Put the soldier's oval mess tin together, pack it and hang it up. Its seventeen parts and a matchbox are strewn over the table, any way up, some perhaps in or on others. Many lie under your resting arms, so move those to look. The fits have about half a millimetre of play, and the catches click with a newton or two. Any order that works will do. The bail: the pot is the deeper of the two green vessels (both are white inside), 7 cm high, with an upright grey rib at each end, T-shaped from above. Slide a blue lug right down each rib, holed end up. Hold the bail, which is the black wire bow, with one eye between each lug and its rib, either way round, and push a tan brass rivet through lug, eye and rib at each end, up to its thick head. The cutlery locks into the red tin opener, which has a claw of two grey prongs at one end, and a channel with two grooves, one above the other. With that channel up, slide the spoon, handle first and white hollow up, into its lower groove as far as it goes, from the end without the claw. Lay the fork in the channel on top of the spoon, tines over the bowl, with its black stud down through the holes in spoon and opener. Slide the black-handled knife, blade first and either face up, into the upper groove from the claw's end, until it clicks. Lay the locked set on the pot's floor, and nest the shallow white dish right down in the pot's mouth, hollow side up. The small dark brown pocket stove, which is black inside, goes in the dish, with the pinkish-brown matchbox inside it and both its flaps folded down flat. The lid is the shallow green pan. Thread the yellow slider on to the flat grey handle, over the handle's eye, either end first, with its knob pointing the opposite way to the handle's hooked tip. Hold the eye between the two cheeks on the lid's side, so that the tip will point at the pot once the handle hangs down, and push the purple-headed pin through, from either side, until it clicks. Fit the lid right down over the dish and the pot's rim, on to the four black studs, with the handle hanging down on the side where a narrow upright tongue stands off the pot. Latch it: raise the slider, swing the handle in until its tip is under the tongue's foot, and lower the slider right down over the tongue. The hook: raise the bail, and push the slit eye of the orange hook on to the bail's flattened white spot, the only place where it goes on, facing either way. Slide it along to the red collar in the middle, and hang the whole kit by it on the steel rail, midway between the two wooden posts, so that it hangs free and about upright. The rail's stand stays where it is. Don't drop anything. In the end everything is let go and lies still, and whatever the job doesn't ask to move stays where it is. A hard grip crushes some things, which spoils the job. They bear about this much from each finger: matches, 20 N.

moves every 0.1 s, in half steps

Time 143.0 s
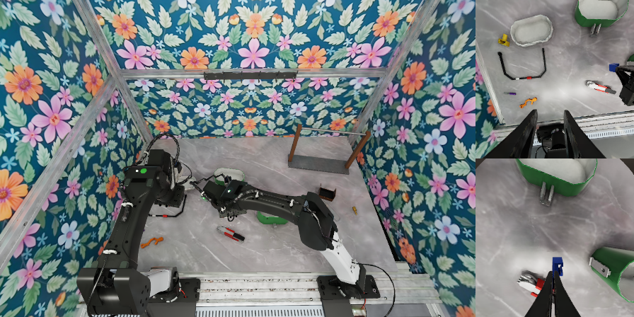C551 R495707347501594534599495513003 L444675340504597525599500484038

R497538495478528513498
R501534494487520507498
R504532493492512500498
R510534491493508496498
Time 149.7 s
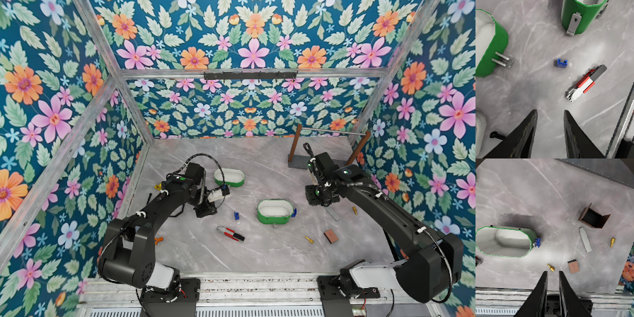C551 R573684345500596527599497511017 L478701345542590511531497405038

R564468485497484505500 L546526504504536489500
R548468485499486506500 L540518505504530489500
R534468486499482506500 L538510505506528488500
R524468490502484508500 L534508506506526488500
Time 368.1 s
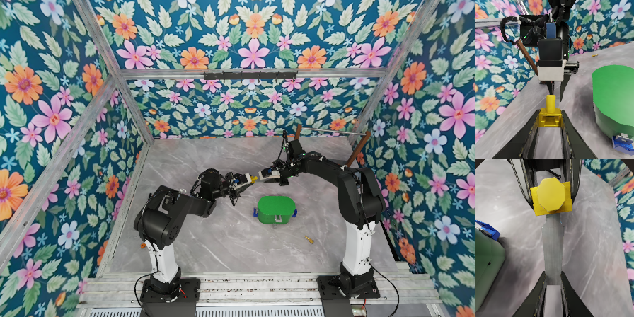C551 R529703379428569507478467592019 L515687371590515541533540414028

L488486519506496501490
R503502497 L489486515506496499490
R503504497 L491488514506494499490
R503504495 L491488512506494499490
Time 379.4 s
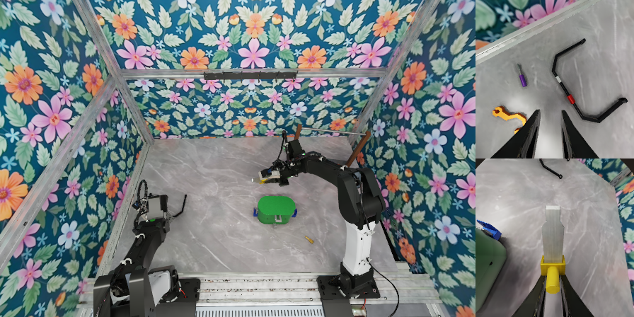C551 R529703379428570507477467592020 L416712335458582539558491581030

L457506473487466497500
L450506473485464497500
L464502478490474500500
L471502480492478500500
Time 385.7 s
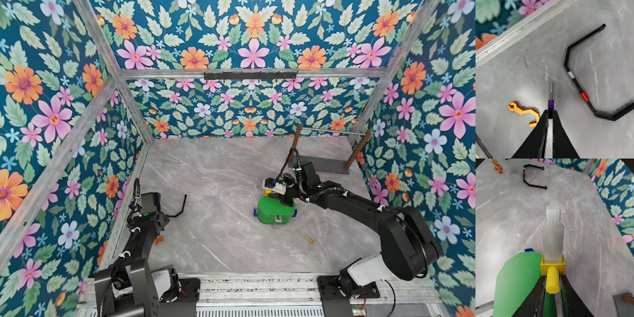C551 R531692356431565532521476595020 L416713331465589529562499578007

R512466473508568519490 L581488504496558493494
R517466476508570519490 L579488502498556492494
R521470475506572519490 L579488502498556492494
R525472474506572519490 L581488502498556492494
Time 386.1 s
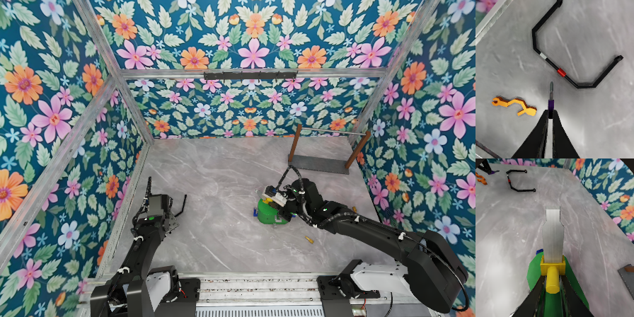C551 R531691346439562548546478586020 L427711332477590537582497558007

R527474473506574519490 L582488501498558492494
R530474470506576519490 L582488501498558492494
R534476471505578519490 L583486503498556492494
R542482470505580519490 L583484503500556492494
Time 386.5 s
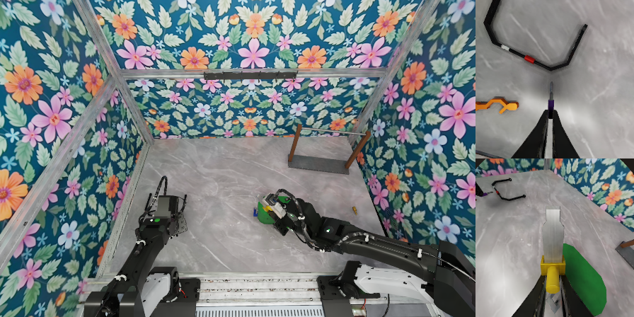C551 R530688336449559562568483572020 L439711331492592539594495532007

R548490468502580518490 L584478507502556489494
R553498465502580516490 L582474510504556489494
R556498466504582516490 L583468513506556488494
R552504467506582517490 L584466517506558490494
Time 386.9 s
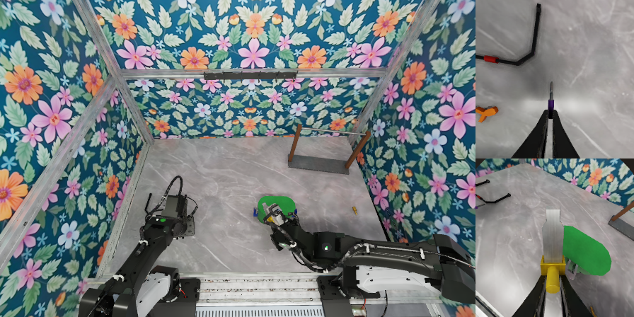C551 R532691325466561572586489550019 L450711330506593537599491506007

R548508468510582518490 L586466517506558490494
R547526475513574520490 L580468516506552490494
R547540481514566517490 L573468514506548490494
R542540488517558519490 L565470514506542490494
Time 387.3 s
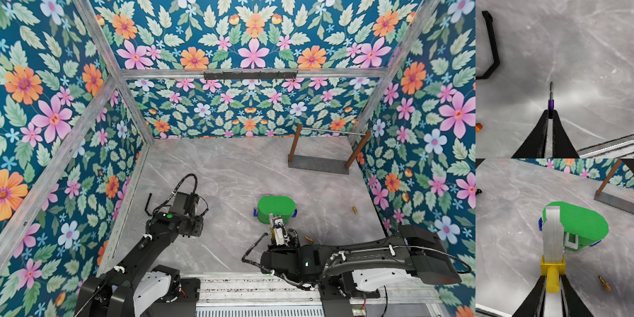C551 R536700318487563577597491524019 L461709331518593533597488481007

R531544493519546518490 L561470515506540490494
R521546495519538518490 L561470515506538490494
R518552498518530516490 L563470514507538488494
R515534503518522514490 L553470514508530490494
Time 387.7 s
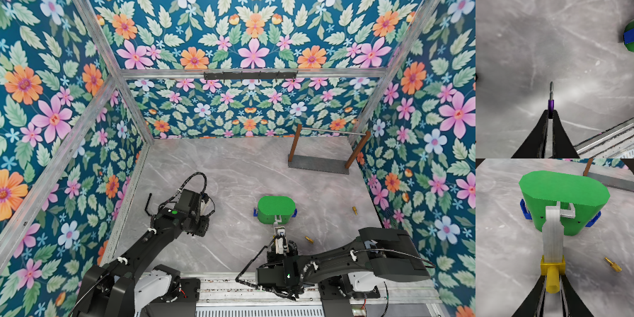C551 R538712314499562578600494507020 L467709331525593528592485465007

R511534512519518512490 L561468515507536488494
R513540520519516512490 L574466518507544488494
R513538530518510506490 L588464516507554486494
R513524538518506506490 L594464515507558484494
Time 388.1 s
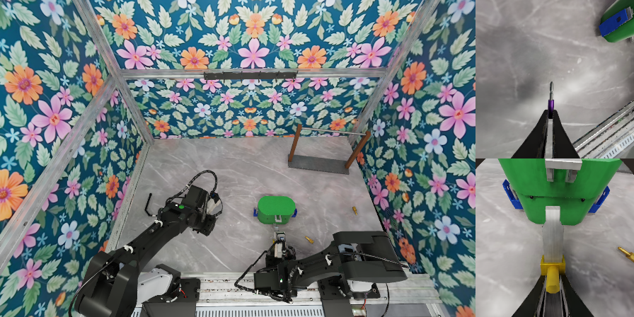C551 R538721314501562579600498500020 L476708331533592521583482447007

R506500534518502506490 L593464513507558484494
R506494525515500503490 L593464511507558484494
R512494516514500497490 L594464507506560482494
R515494513513500495490 L593466503506560482494
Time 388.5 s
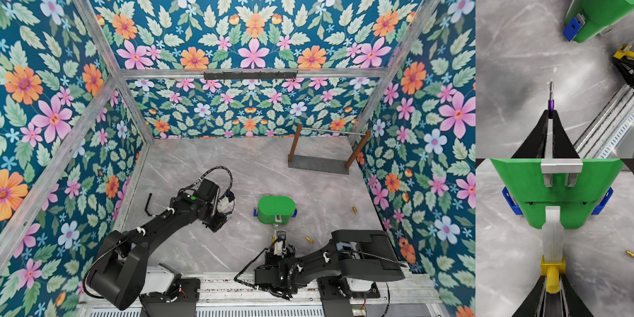C551 R537721317500560580600502499020 L486706333541590512567479429007

R515494513511500495490 L593466501504560483494
R515494513511500493490 L590468499503560485493
R515494511511500493490 L590468498503560485493
R512494507509500494490 L589468494500560484493
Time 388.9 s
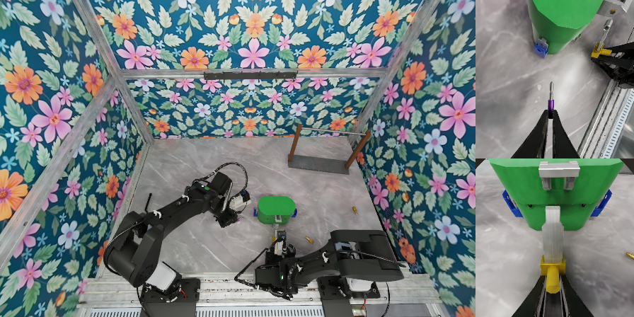C551 R538721317500558582600502499020 L500704334547588499541477412008

R512494506507500494490 L588470490498560484493
R507496504 L586470488498558484493
R505496503 L563474487499544486493
R502496501 L556476485497538488493
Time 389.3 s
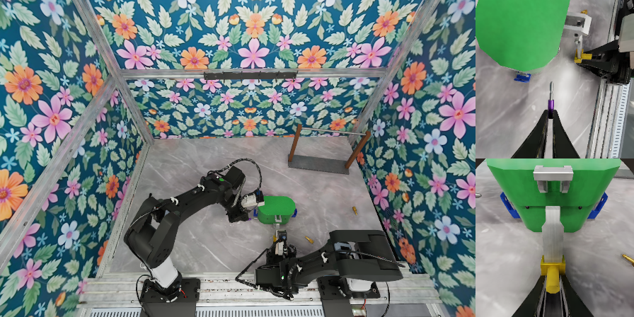C551 R539721318501556583600500499020 L510702334549586487517476404008

R500496502 L550478484496532491493
L555478487496530491493
L550480486496526491493
L538480485496518491493
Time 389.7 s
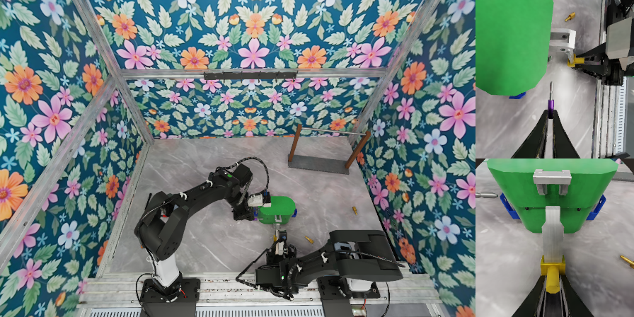C551 R539721318501555583600499499020 L515701334548586481505476403008

L534482486496512493493
L532484488496508493493
L537484491496508493493
L539484493496506493493
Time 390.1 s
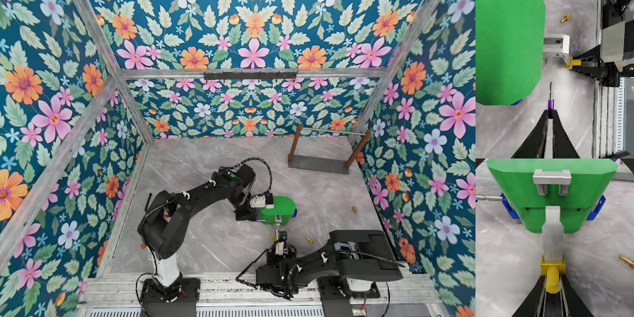C551 R539721318501555583600499499020 L517701333547586480502476403008

L539484493496504493493
L535482492496504493493
L529484493496502493493
L526484496496502493493
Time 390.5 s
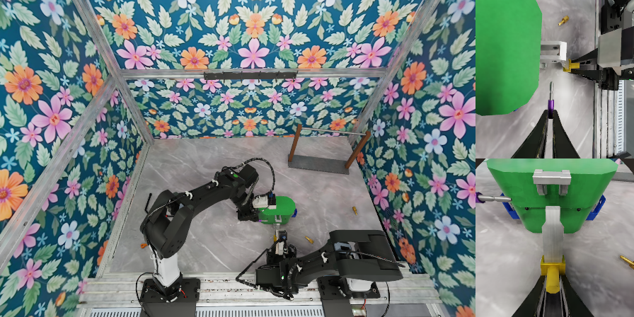C551 R539721318501555583600499499020 L519701333547586479500476403008

L524484496496500493493
L524484496496502493493
L524484496496502493493
L519486495497502495493
